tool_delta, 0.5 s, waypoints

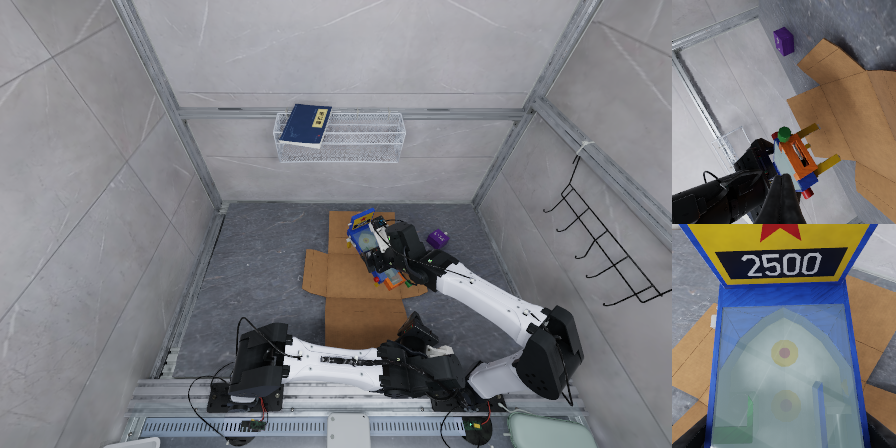R 124 691 468, -36 66 65, 88 1 48, 84. L 207 683 262, 30 36 88, -46 87 -20, 0. Camera 889, 1 77 64, 100 -1 0

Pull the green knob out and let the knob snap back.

R517498494500461499486 L428527498488504456500
